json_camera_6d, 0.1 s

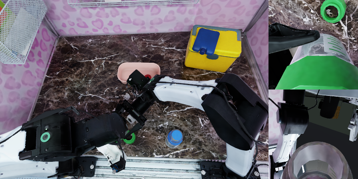R -53 136 546, -68 71 -16, 73 65 -22, 66. L -69 122 514, 30 4 95, -82 52 23, 82. Camera 699, -8 -46 -88
{"right": {"position": [-0.053, 0.136, 0.546], "rotation": [0.052, 0.271, 0.961, 0.727, 0.649, -0.222], "gripper": 0.066}, "left": {"position": [-0.069, 0.122, 0.514], "rotation": [0.491, 0.851, -0.188, -0.819, 0.524, 0.234], "gripper": 0.082}}

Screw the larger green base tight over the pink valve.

{"right": {"position": [-0.048, 0.126, 0.560], "rotation": [0.106, 0.244, 0.964, 0.703, 0.667, -0.246], "gripper": 0.024}, "left": {"position": [-0.068, 0.123, 0.513], "rotation": [0.493, 0.850, -0.186, -0.817, 0.525, 0.236], "gripper": 0.083}}
